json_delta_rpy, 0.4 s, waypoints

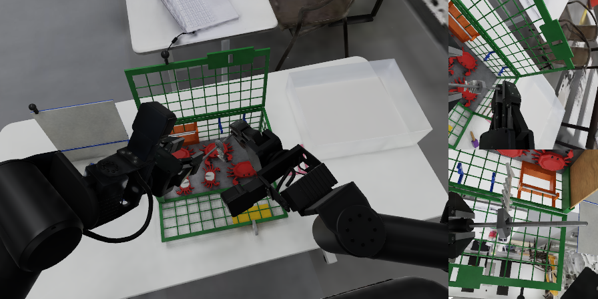R 509 -59 248, 88 31 -36, 31 19 93, 15. L 456 58 299, 50 -61 -61, -79 -61 -3, 42. Camera 153 62 863, 46 -11 -88, -24 -97 0

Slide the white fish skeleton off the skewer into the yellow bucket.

{"right": {"position": {"x": 0.0, "y": -0.1, "z": 0.3}, "rotation": {"roll": 0.0, "pitch": -0.1, "yaw": -0.1}, "grip": 0.00}, "left": {"position": {"x": 12.8, "y": -43.7, "z": -18.1}, "rotation": {"roll": 2.1, "pitch": 3.6, "yaw": -7.2}}}
